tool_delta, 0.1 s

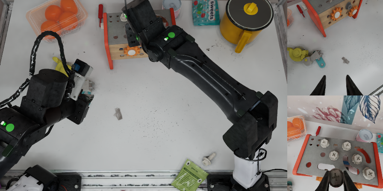R -5 643 449, -17 66 73, 97 0 23, 22. L -156 648 226, 32 78 54, 86 -1 -50, 32. Camera 876, 1 94 33, 100 -1 0

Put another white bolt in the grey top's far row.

R531501507499512502478 L500500500500500500499
